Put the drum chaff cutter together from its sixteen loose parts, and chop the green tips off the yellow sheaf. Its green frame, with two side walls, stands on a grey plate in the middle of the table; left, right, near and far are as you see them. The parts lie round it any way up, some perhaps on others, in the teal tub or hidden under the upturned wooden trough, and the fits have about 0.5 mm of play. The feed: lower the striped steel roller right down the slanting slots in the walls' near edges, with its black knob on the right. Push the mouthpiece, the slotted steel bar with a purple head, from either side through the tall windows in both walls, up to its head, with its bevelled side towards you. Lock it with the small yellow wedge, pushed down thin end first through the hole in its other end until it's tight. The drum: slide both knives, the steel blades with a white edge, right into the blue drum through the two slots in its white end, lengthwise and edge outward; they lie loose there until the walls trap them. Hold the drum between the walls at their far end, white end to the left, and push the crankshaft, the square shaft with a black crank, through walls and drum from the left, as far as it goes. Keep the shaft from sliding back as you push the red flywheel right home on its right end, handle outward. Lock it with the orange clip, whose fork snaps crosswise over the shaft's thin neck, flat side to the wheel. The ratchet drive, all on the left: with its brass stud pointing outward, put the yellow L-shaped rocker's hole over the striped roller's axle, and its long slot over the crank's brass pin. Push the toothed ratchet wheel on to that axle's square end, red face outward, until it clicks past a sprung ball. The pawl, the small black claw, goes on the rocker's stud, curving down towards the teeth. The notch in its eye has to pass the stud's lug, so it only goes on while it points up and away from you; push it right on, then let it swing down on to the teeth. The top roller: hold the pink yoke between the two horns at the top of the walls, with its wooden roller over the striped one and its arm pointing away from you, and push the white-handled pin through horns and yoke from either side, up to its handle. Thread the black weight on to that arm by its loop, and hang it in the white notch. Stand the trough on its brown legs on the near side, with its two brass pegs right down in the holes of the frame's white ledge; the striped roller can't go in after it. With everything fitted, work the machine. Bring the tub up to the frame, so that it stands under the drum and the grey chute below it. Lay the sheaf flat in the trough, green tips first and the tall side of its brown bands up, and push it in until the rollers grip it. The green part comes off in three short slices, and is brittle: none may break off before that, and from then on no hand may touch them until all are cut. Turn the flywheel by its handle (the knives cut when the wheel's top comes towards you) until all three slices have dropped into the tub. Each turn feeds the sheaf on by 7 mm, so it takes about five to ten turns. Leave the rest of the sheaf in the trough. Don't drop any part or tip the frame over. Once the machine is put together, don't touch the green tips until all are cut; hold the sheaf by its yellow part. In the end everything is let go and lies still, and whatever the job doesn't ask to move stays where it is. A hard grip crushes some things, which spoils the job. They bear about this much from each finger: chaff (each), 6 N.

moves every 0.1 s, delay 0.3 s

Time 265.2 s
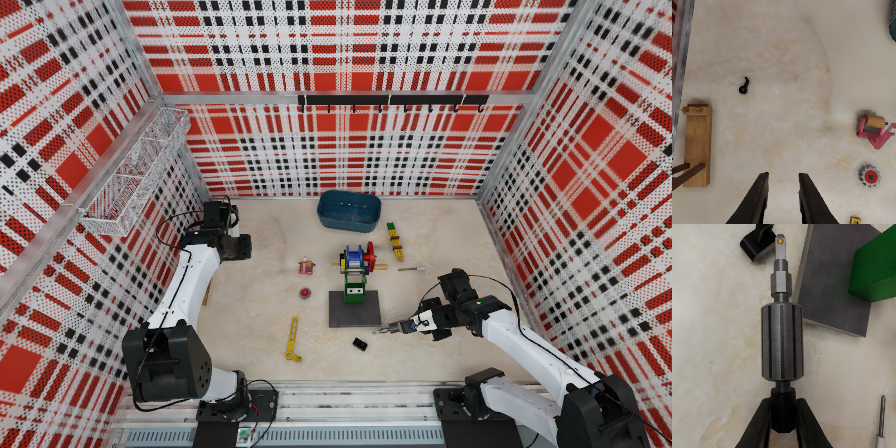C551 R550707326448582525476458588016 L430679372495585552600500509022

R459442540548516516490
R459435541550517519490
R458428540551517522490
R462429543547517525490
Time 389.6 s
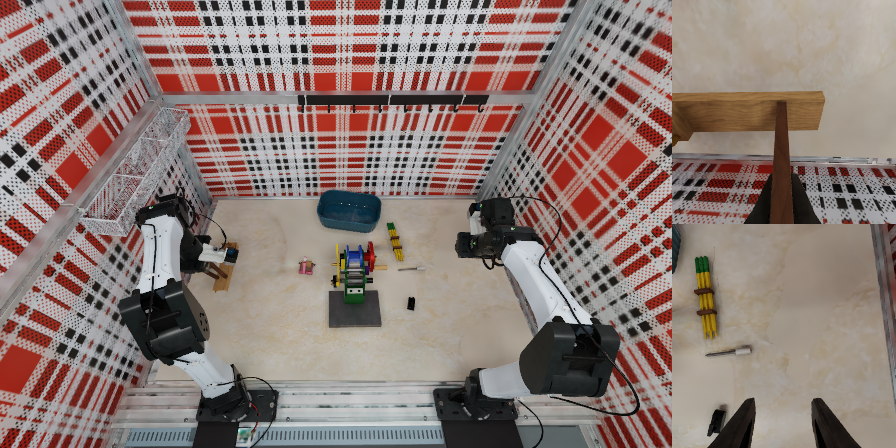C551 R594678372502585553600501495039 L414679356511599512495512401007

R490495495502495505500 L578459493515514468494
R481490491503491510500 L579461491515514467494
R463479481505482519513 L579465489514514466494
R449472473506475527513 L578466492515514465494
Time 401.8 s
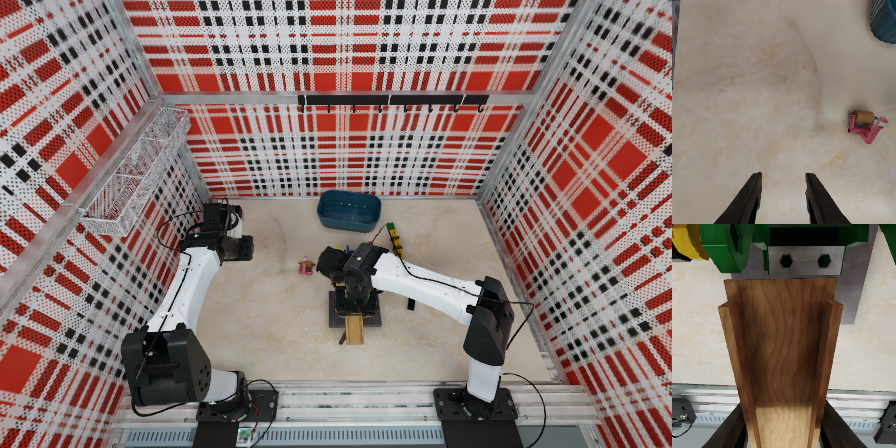C551 R511691327495600500600505503044 L432680370498585552600499504032

R513501502500501494490 L495495507502497501500
R511501502500501495490 L496495507502498501500
R508500501500501496490 L497497505
R504500501 L498498504
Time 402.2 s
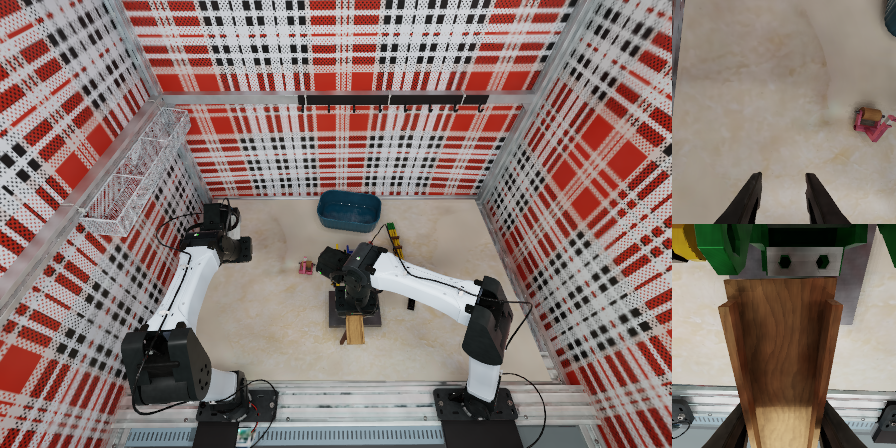C551 R512692327498600500600502503044 L431679370496586552600500507032

L499498503
L500498503
L500498503
L500499502
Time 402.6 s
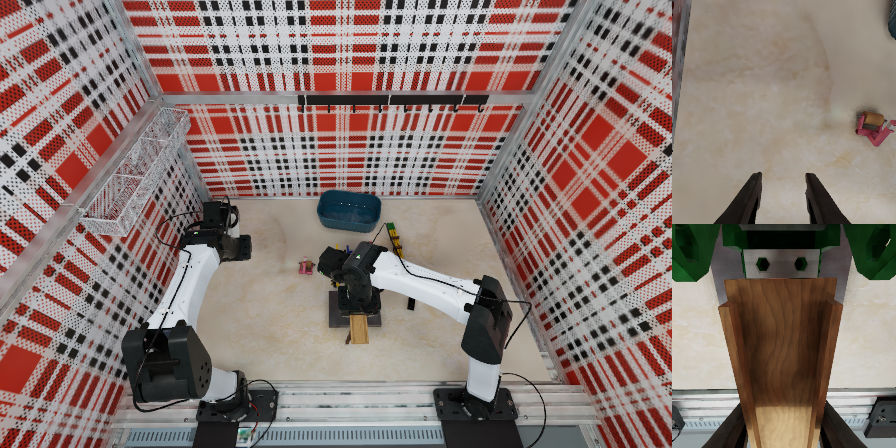C551 R514692327501600500600499502044 L430679371495585552600500508032

hold
hold
hold
hold
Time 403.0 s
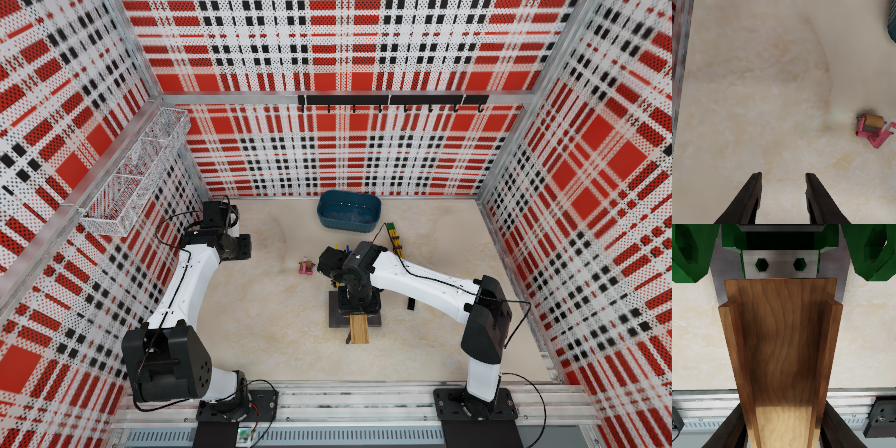C551 R514692327501600500600499502044 L430679372495585553600500509032

hold
R499500503
R499501506501500501490
R499501506
R500502506
R499502508501500501490
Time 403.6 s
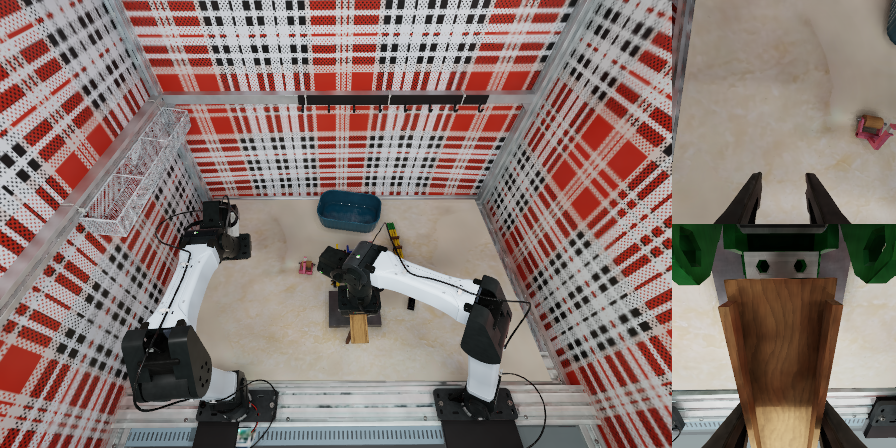C551 R514691328501600500600499501044 L430679372495585553600500509032

R498502507
R497501505
R497500503
R497500503
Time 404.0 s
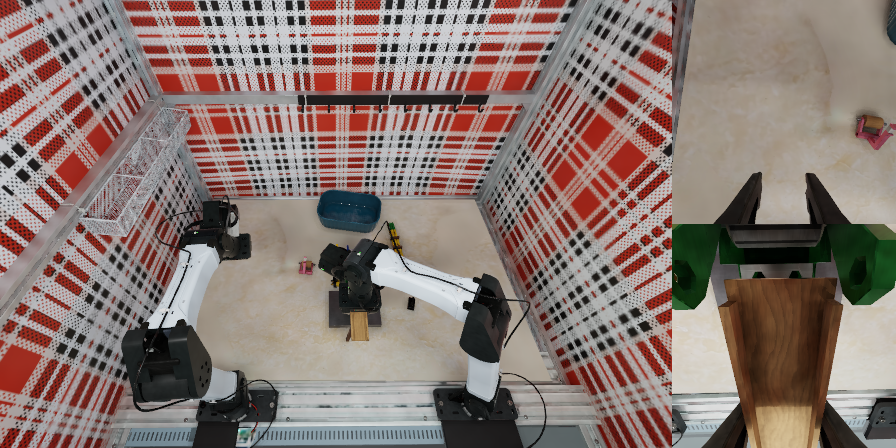C551 R515692330501600500600499500044 L430679372495585553600500509032

R497500503
R497499503
R497499503
R497499502
R498499502
R498499502
R498499502
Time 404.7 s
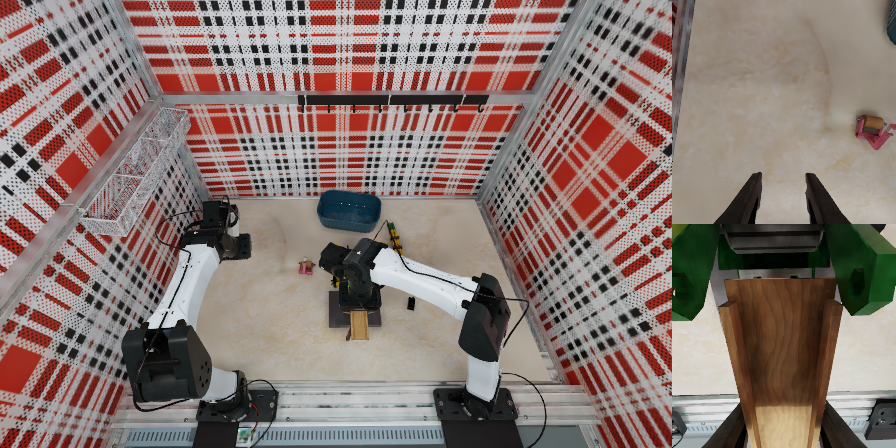C551 R515692330501600500600499501044 L430679372495585553600500509032

R498499502
R498499502
R498499502
R498499502
R498499502
R498499502
hold
R503502496
R503502495
R503503495
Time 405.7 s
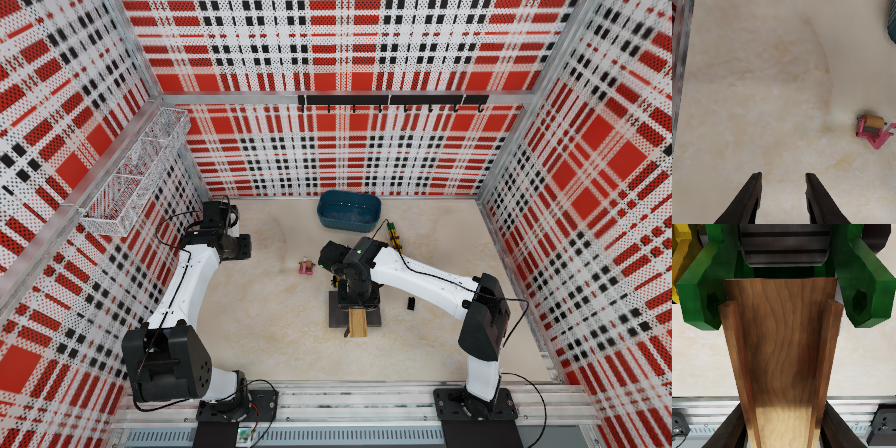C551 R513691331499600502600501501044 L430679372495585553600500509032

R503502495
R503502495
R503502496
R502502496
R502502497
R501501497
R501500498
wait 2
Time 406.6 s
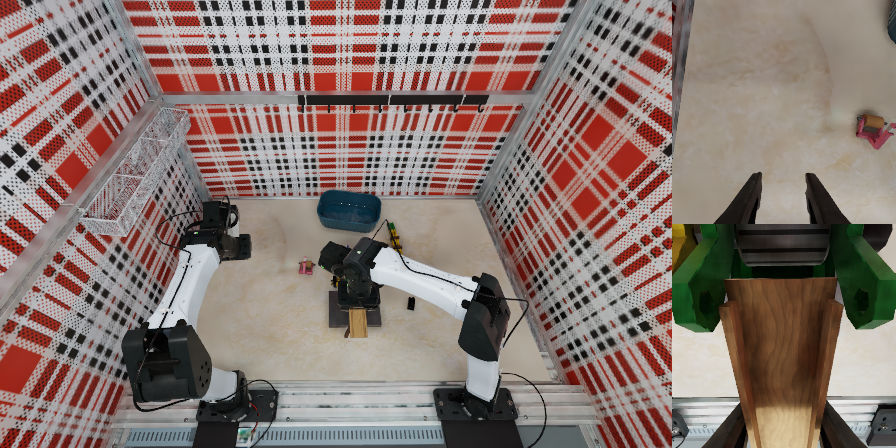C551 R514692331500600502600500501044 L430679372495585553600500509032

hold
R501500502
R501500505
R501500504
R501500504
R500500503
R500500503
R500500502
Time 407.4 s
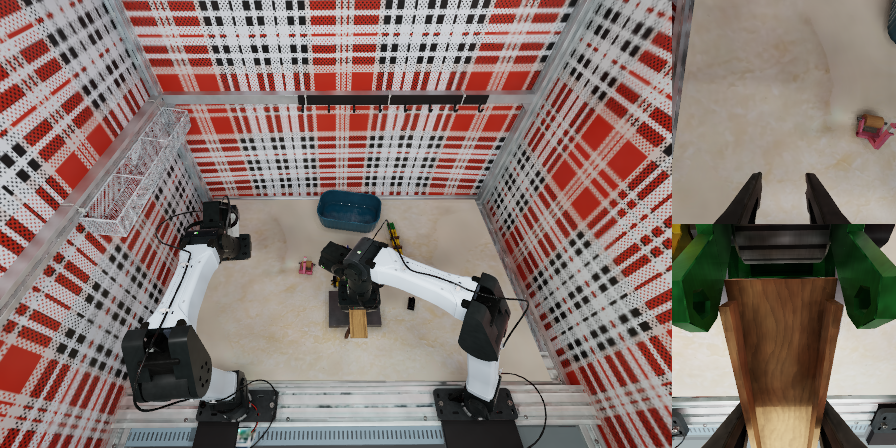C551 R514692331499600501600501501044 L430679372495585553600500509032

R500500502
R500500502
R500500502
hold
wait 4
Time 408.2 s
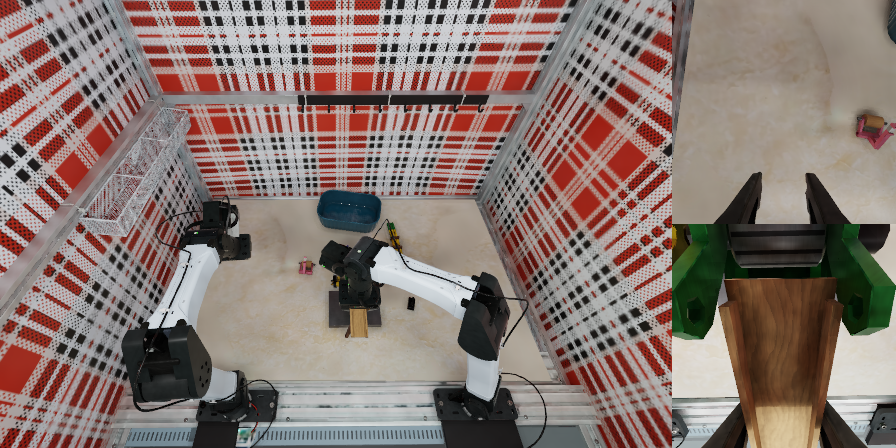C551 R514692331500600501600500501044 L430679372495585553600500509032

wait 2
R500501501
R500503502501499500490
R499503502
R499502502
R499502501
R500502501
R500502501
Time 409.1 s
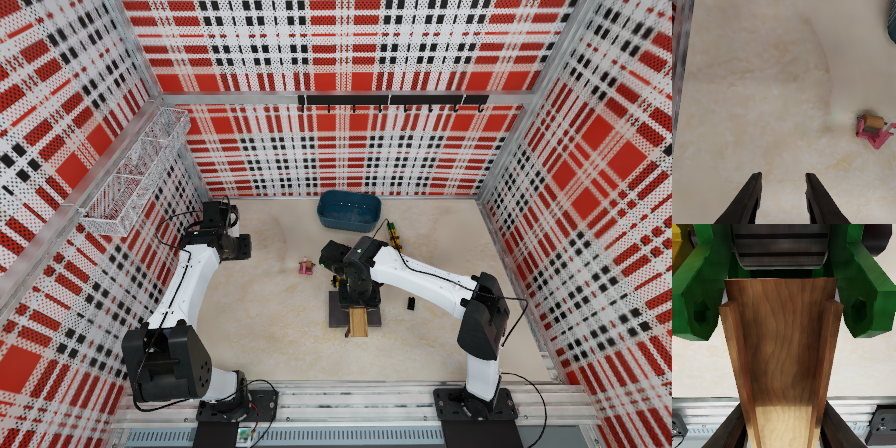C551 R514692332500600501600500502044 L430679372495585553600500509032

R500502501
R500502501
R501502501
R501502500
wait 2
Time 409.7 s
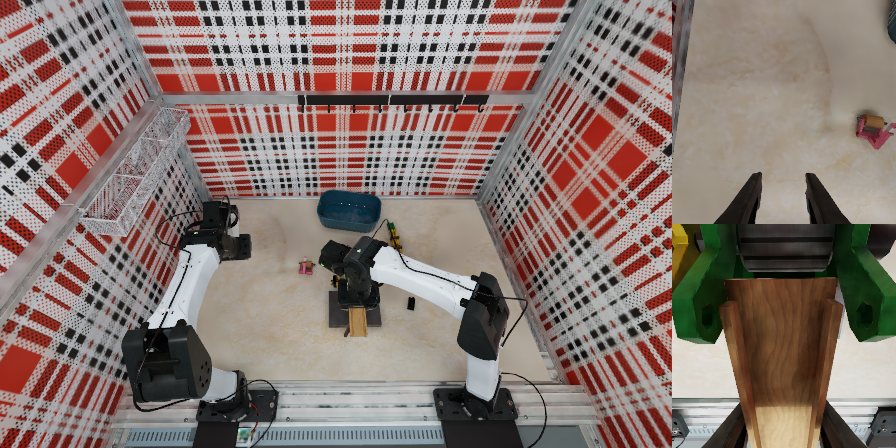C551 R514693332499600501600501502044 L430679372495585553600500509032

hold
hold
hold
R501499500
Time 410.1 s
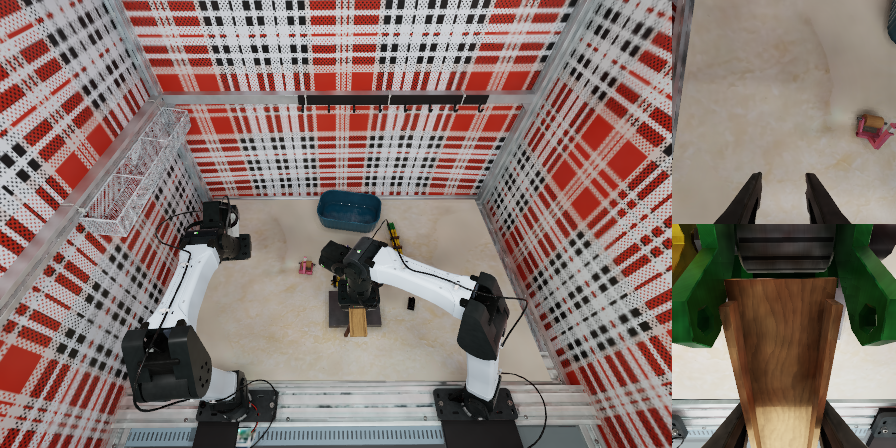C551 R514693332500600502600500502044 L430679372495585553600500509032

R502498499499501499490
R501499499
R501498499
hold
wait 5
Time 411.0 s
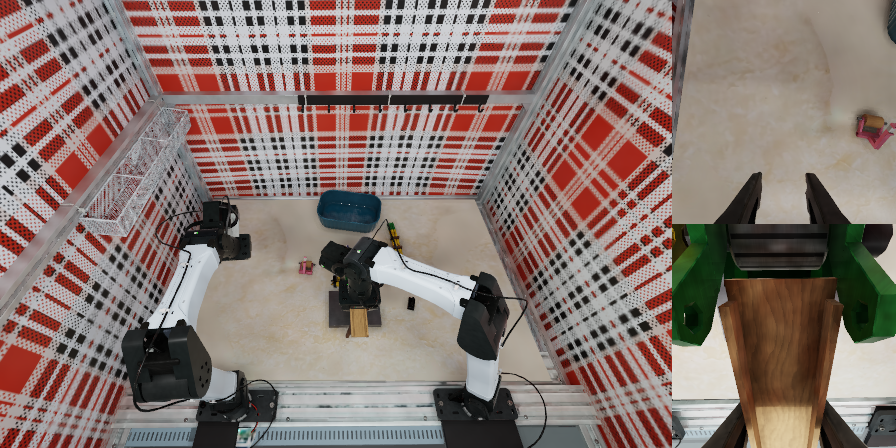C551 R514693332501600501600499502044 L430679372495585553600500509032

hold
hold
R499503500
R499506500
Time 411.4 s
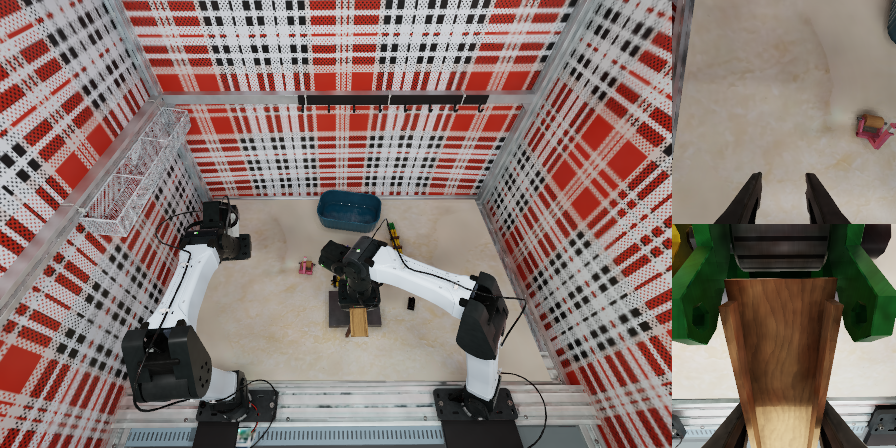C551 R514693332501600501600499502044 L430679372495585553600500509032

R499509500501500501490
R499511501
R500511500
R500506500
R500504500
R501503500
R501503499
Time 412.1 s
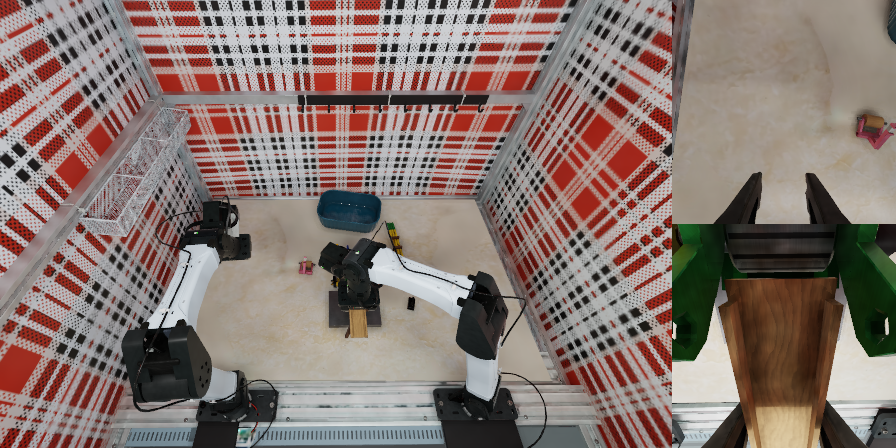C551 R514695332500600501600500502044 L430679372495585553600500509032

R501503499
R501502500
hold
hold
